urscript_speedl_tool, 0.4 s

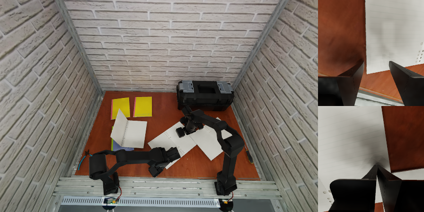R 214 874 458, -2 100 6, 92 0 39, 0. L 51 866 250, 22 95 20, 76 -30 58, 48. Camera 890, 1 78 63, 100 -1 0

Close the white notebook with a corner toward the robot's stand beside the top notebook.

speedl(in_tool([-0.003, 0.000, 0.008, 0.00, 0.00, 0.00]), a=5) # right
rq_move(255) # right
speedl(in_tool([-0.001, -0.004, 0.008, 0.00, 0.00, 0.00]), a=5) # left
rq_move(113) # left
